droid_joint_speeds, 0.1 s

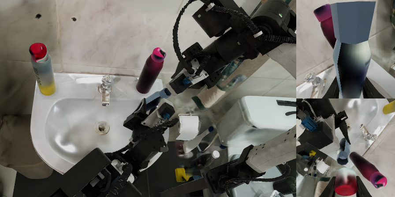R joints 32 94 104 -85 -11 -83, 266 -110 249, 13 29 -95, 88 40 24, 31. L joints -64 109 38 61 -31 14, 275 -65 109, 83 -54 -16, -56 -76 -33, 35. Camera 46 194 701, 36 -38 -85, -35 -90 26

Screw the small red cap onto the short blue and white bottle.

[0.02, -0.01, -0.09, 0.12, 0.01, -0.02, 1.00, 0.00, 0.00, 0.00, -0.01, 0.00, 0.00, 1.00]
